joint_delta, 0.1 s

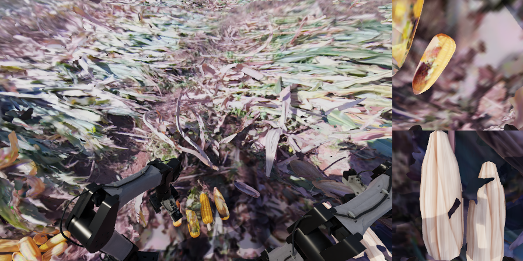R joints -61 90 97 -84 5 -63, 142 -529 407, 3 -23 -97, 2 -97 23, 68. L joints -29 87 57 -64 4 110, 197 137 239, -11 0 -99, -66 75 7, 63. Camera -113 -19 1023, 70 5 -71, 6 -100 -1

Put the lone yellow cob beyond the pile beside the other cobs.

R500500500500500500499 L590440475445515492501
